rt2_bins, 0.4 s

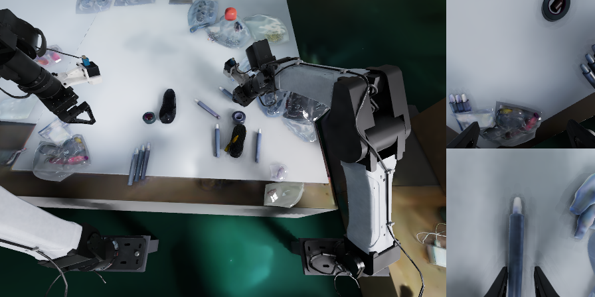R 514 -45 17, 37 42 -83, 74 -67 -1, 30. L 358 405 138, 9 -2 -100, -66 -75 -4, 94. Camera 51 -3 554, 42 1 -91, 1 -100 -1

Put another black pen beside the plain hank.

0 128 128 128 128 128 128 172 128 128 128 128 128 128 0
